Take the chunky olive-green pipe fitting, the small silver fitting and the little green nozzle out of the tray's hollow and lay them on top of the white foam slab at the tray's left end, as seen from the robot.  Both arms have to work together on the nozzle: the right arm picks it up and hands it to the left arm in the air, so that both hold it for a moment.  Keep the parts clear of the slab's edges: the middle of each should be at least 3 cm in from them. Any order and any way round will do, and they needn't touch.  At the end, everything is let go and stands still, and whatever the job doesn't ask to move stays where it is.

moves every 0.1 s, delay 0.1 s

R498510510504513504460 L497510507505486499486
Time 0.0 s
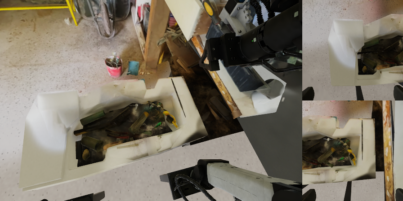C560 R552567320489589544597500523094 L418565290489588547597499523094

R496520520507526508460 L494519513509472498486
R488540523508537515469 L501538516513460495492
R480547524511544519489 L506544519517452493500
R475555519510543520494 L515553517517453491500
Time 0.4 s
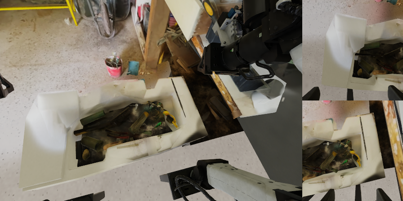C560 R549580323493590543600507502047 L421578291484588544590495543080

R471558517509540520500 L519557517516456490500
R470560517508537520500 L523561518515460488500
R468561517507536521500 L526562518514462487500
R466562517505535521500 L528563519514463487500
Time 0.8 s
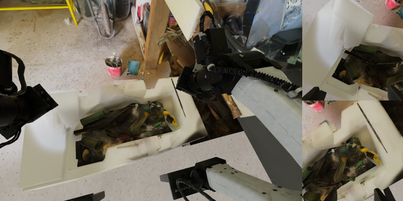C560 R540605323494590543592521468044 L432602293478589541569485570080

R465567518503534521500 L531567520512464486500
R467575511499531518500 L531574513506468488500
R470578504496528515500 L530577507501471490500
R479581492491521506500 L522576495493479497500
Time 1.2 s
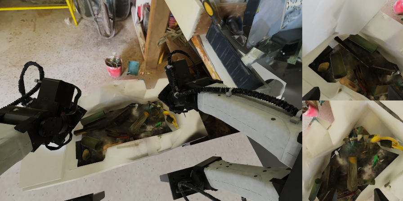C560 R530632322493592538575530442044 L444628294478591534545478586080

R487583482486515499500 L516576486486486502500
R496577481483510493500 L506570484481491506500
R502571482482506490500 L500566485478494509500
R501555493486504491500 L497550494482496508500
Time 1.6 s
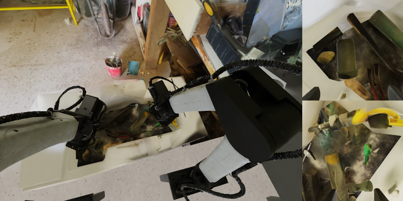C560 R528661314501598518567513427044 L450655289475596512535497594080

R496541505491502493500 L498536505488498507500
R494521509497501496500 L498517506495499505500
R496509505499501497500 L496506502497499505500
R500502498499501497500 L495500497498499504500
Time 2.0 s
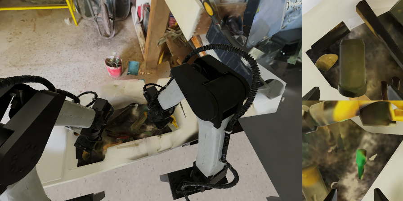C560 R527674315506599509566503425044 L450667289472596499533510594080

R501501497498500497500 L495499496498499504500
R501501497498500497500 L495499496498499504500
R501501497498500497500 L495499495497499504500
R503502495498500497500 L495499495497500504500
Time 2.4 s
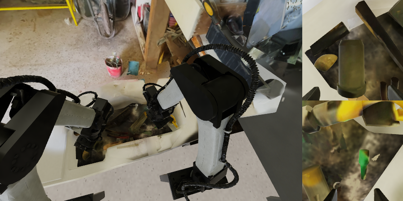C560 R526674316505599510566504425044 L450667290472596500533510594080

R505502493497500497500 L496500494497500503500
R505502493497500497500 L497500492496500503500
R504501495498500498500 L497500493497500502500
R502500497 L499500495
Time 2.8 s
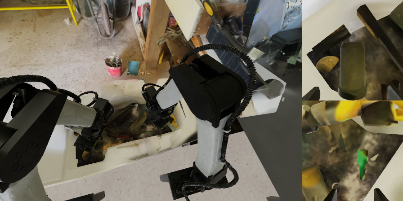C560 R527674315508599508566501425044 L449667289469595499532512594080

hold
hold
hold
hold
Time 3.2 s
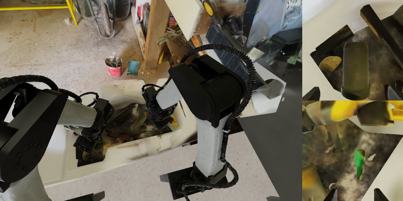C560 R527674314508599508566500425044 L449667289468595498532513594080

hold
R500510497497500498500 L502510499497501501500
R501520493494499497500 L503520498493502501500
R501527493493499496500 L504528498491502502500
R502528494493499496500 L503529498491502502500
R501522498495500497500 L502525499493501502500
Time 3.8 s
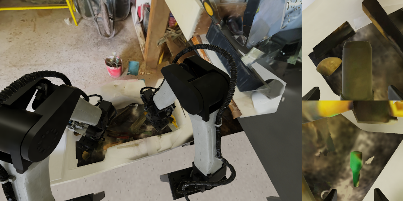C560 R527681313512599502566493426044 L450673288466594491533521592080

R499518500496500498500 L501523499494501501500
R500513500497500499500 L500519499495500501500
R501511498 L500517499496500501500
R502507497498500499494 L500510500497500500494
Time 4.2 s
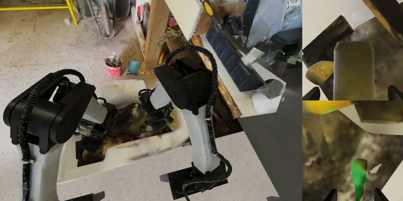C560 R527686313514599498566490426044 L450681288464592486533527590080

R501504498499500499494 L500505499498500500494
R500502500499500500489 L500501499499500500489
R500501500499500500489 L500500499499500500489
R501502498499500500489 L500501498499500500489
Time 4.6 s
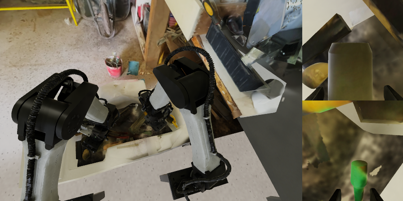C560 R527687313514599498566489426032 L450683288464592485533528590068

R502502497499500499489 L500501498499500500489
R502502497499500499489 L500501498499500500489
R502501497499500500489 L500501498499500500489
R501500498499500500491 L500500499499500500489
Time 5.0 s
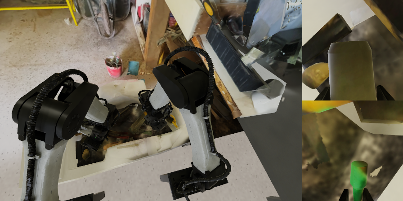C560 R527687313515599498566488426015 L450683288464592484533528590054

R501500499499500500493 L500500499500500500494
R501500499499500500494 L500500499500500499494
R500500499500500500495 L500500499500500499494
R500500500500500500495 L500500499500500500504
